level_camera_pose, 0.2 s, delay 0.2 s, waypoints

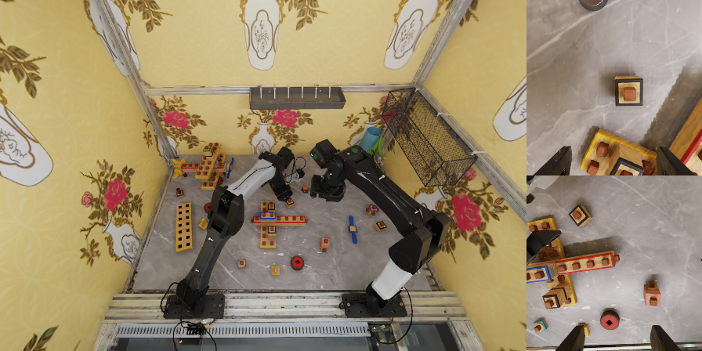R 193 644 443, -9 98 19, 98 12 -18, 47. L 70 784 560, 22 97 12, 41 2 -91, 64. Camera 882, -1 76 65, 100 2 0
R548661361491598519598512482047 L518696390522597512541502409064

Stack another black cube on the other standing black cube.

R550660359489598518598514484047 L523699388523597512545500411064
